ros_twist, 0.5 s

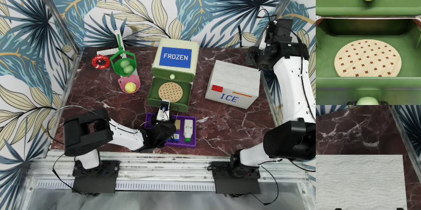R 388 -369 287, 60 -19 -77, -30 -95 -1, 50. L 250 -6 117, 95 -20 -26, -21 -98 0, 23. Camera -127 11 844, 48 3 -88, 1 -100 -2

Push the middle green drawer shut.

right_twist: {linear: {x: 0.000, y: 0.000, z: 0.000}, angular: {x: 0.00, y: 0.00, z: 0.00}}
right_gripper: {position: 0.050}
left_twist: {linear: {x: 0.159, y: -0.025, z: -0.001}, angular: {x: 0.01, y: 0.00, z: 0.04}}
left_gripper: {position: 0.017}
